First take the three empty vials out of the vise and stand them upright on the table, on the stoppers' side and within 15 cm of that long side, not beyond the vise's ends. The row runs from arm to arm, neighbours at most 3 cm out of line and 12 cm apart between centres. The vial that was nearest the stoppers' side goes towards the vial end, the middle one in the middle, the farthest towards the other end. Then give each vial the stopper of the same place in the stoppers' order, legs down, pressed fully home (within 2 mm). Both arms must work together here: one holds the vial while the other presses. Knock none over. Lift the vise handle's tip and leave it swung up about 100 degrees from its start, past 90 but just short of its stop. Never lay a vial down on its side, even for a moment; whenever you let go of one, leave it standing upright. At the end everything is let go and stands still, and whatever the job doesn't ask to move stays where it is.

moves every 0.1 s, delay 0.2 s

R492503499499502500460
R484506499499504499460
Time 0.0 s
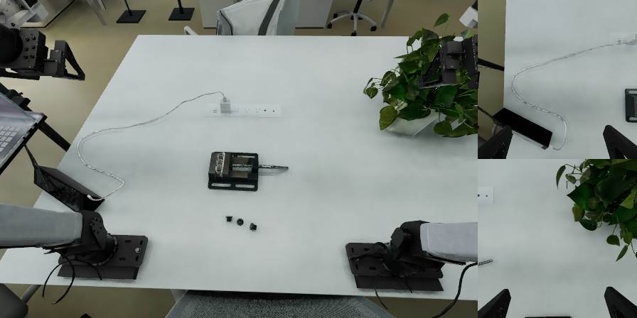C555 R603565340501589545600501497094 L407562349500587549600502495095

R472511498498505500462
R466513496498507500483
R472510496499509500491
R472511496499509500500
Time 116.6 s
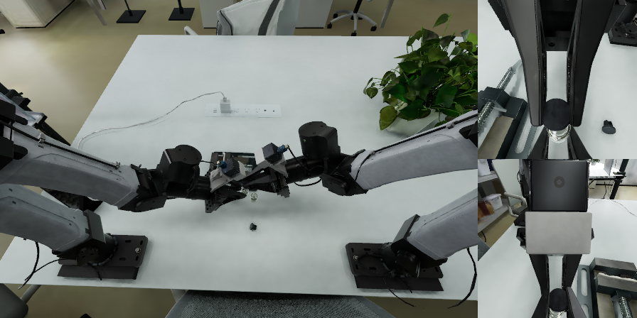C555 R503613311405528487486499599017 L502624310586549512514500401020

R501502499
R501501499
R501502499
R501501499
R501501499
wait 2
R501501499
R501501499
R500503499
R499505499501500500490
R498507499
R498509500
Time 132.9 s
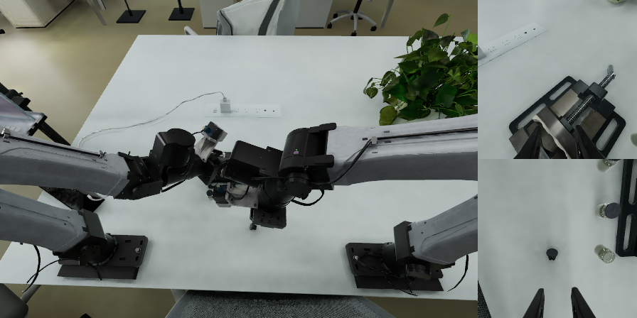C555 R512621292485599500512502599028 L489620336562553558567502426036

R500513496500505489500 L508487501503504495500
R502511498500503492500 L508487501503504495500
R504509500501503495500 L507488501503503496500
R503509501501502497500 L505490501503502497500
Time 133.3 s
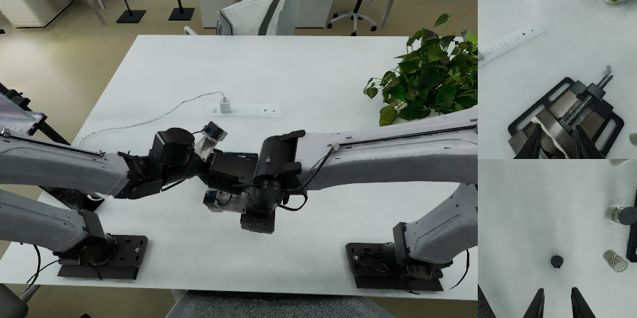C555 R508625291493600499516502599028 L490619336564552557566501425036

R502510501 L503493501502501498500
R501511501501500498500 L501496501
R500512501 L500497500
R501510501 L500498500
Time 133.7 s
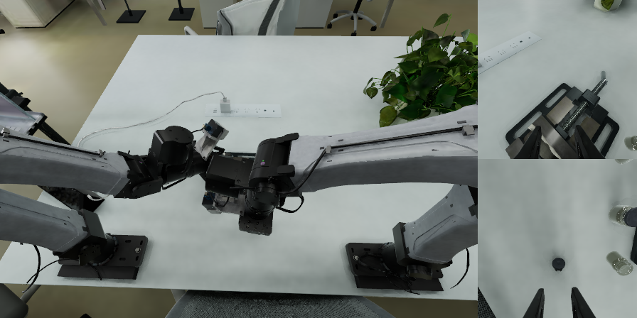C555 R508626291493600499516502599028 L491617336567549556564501423036

R504509501
R505506501
R505505501
R506505501
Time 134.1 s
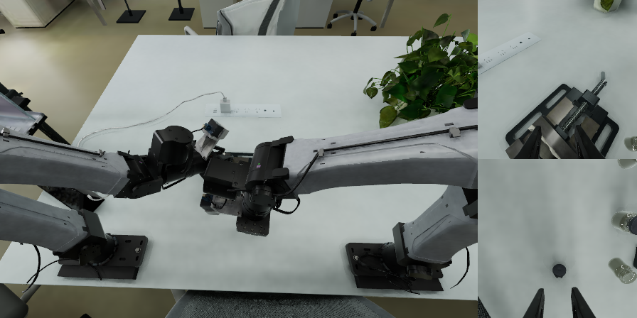C555 R506627291492600499516502599028 L491617337567549556564501423036

R506505501
R506505501
R506505501
R505504501
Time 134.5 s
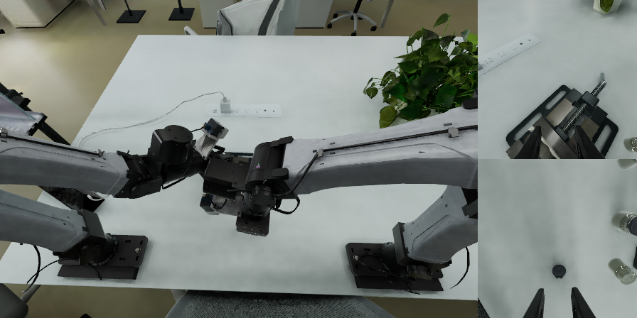C555 R507628291493600499516502599028 L491616337567548556564501423036

R504503500
R504503500
R503502499
R502501500
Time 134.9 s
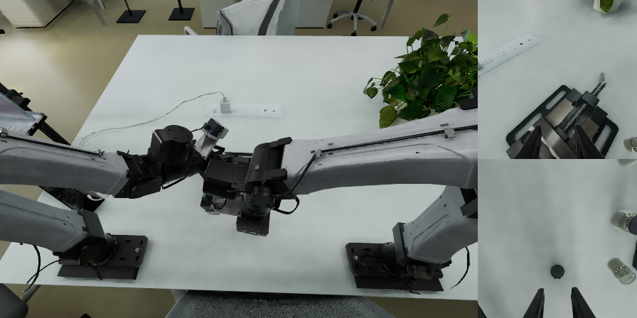C555 R507628291494600500516501599028 L491616337567548556564501423036

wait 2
R497506500500501501500
R494512501501501502500
R494517501
R493517501
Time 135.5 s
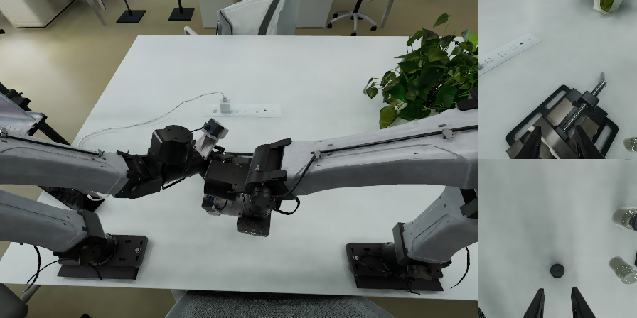C555 R508630291495600500517501599028 L491617337567548556564501423036

R493512501501500503500
R494509501501500503500
R495507500
R496508500
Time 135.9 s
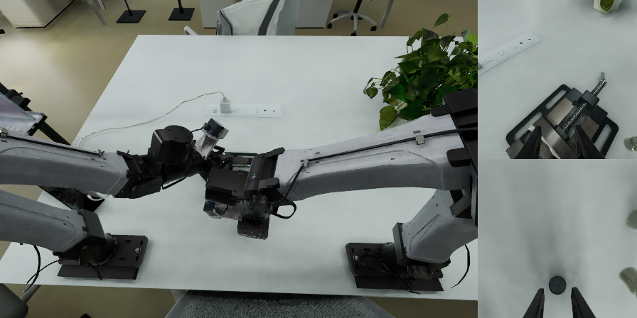C555 R508635291495600500517501599028 L491617336567549556564501423036

R499508499500500501500
R500508499499500500500
R500505499
R499503500
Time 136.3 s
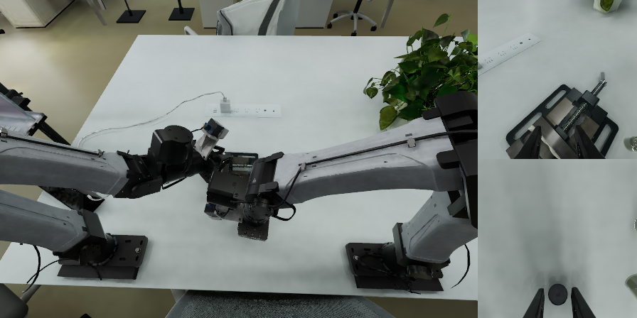C555 R508638291495600500517501599028 L491617336567549556564501423036

hold
R498500500
R498499500
R498499500
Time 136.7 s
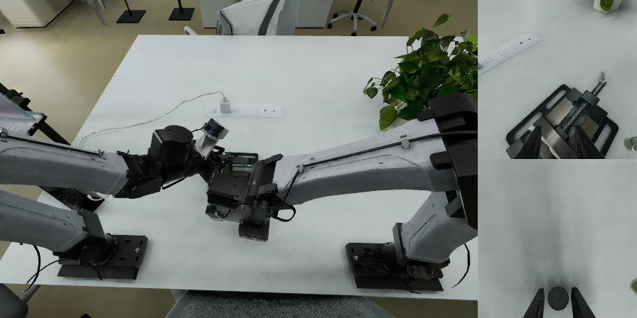C555 R508639291495600500517501599028 L491617336567549556564501423036

R498499500
hold
R497499501
R495499501
R495499501
R495498501
R494496501
R494496501
R494496501
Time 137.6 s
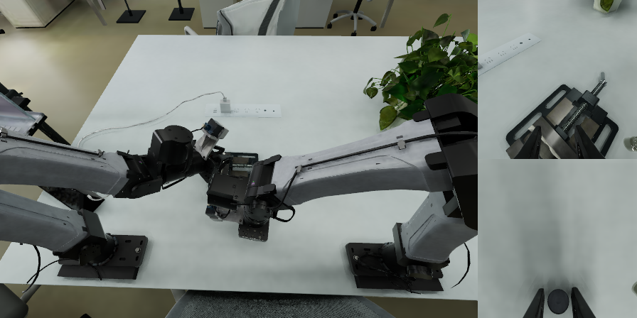C555 R508639291496600500517501599028 L491617336567549556564501423036

R496497501
hold
hold
hold
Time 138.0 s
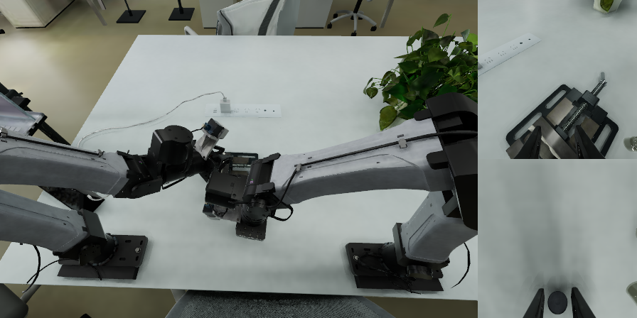C555 R506638291494600500517501599028 L491617336567549556564501423036

hold
R500500499500500500480
R500500499500500500480
R500500500500500500490
hold
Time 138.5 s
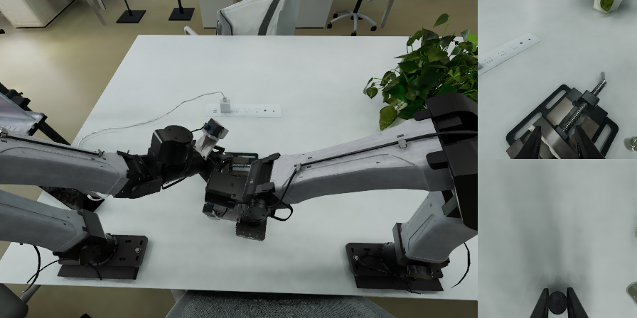C555 R506638291494600500517501599008 L491617337567549556564501423036

hold
hold
R505491499500500498500
R509482498499500496500
R508468499500498500500
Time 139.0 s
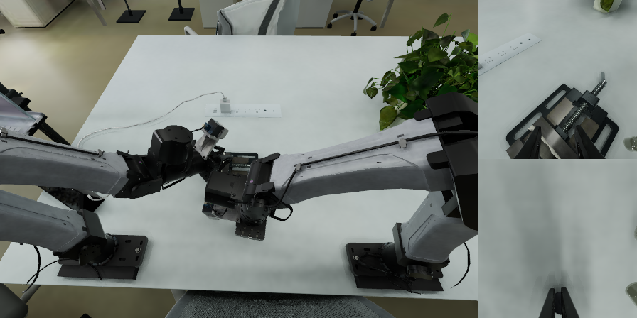C555 R506638291494600500517501599008 L491617337567549556564501423036

R504457501501497506500
R499454504503494515500
R494456506504492522500
R498466507504490525500
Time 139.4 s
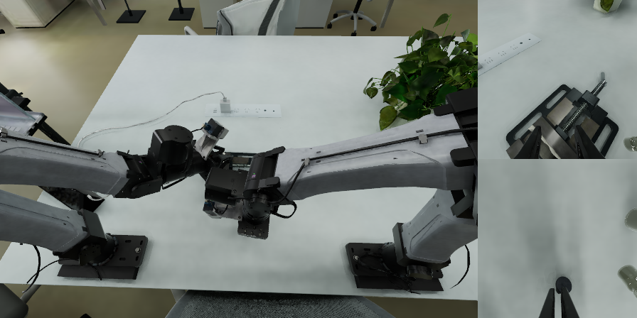C555 R507630291492600501515501599008 L491617337567549556564501423036

R501476507503489525500
R503479507503487527500
R502477506503486529500
R503475505503485531500
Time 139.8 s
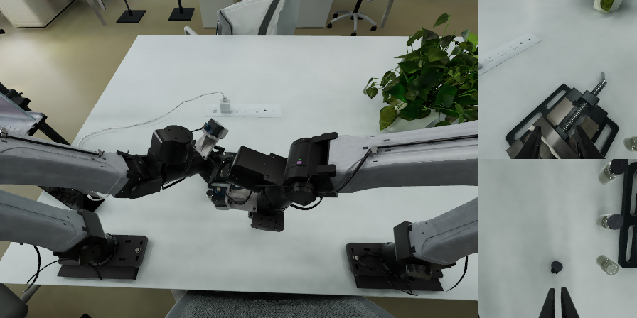C555 R510623293473596502509501600008 L491617337567549556564501423036

R503474504502484532500
R504475502501483532500 L501500495500494500500
R505476500501482532500 L502501491501487500500
R506476498500482532500 L505503478501479501500
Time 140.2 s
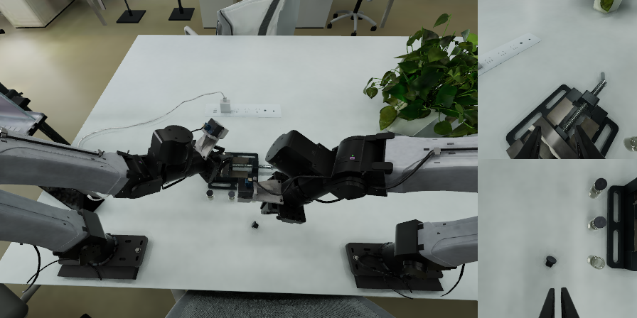C555 R516618296447585497498502600008 L491617337566549557565501424036

R506475497500481533500 L504506472501473502500
R504476496500483530500 L502508471501471503500
R503478494500484527500 L498511474502471504500
R503479493500485524500 L494516476502472505500
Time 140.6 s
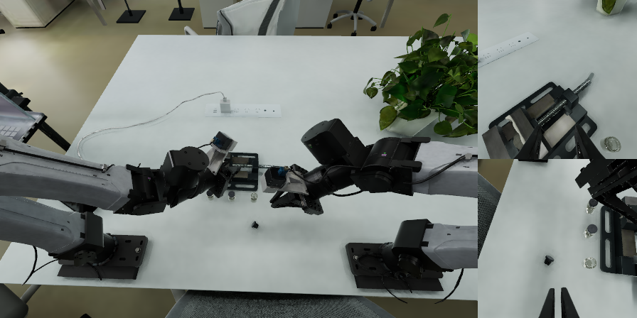C555 R521615298428569489488503599008 L498616323559547566574502433036

R505484496501489519500 L495520478502476504500
R506489498501493514500 L497521482502481503500
R505494499501496510500 L497520486502486503500
R505496499501497507500 L497517490501489502500
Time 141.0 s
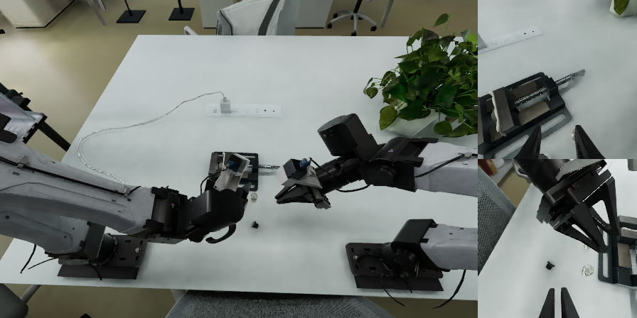C555 R523612299420557482480503598008 L503618312546547575584502447036

R503496498501497506500 L498516494501493502500
R501496497501497505500 L498517497501496502500
R501497496501498504500 L498518498501498503500
R501498496501498503500 L499516498
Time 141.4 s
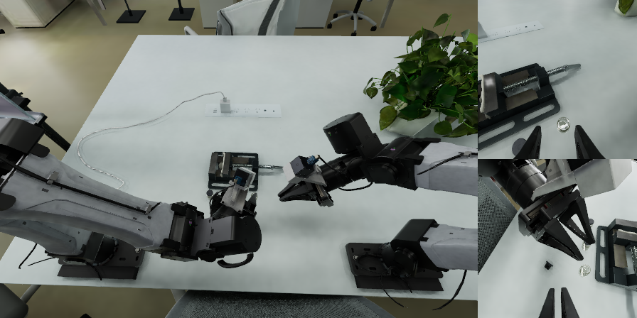C555 R524612300418554482479501598008 L505622309542547577587501452036

R501498496501498503500 L501514497501500502500
R500498496501498503500 L502512498501501501500
R500498497501499503500 L503511498
R500497499 L502512497501501502500
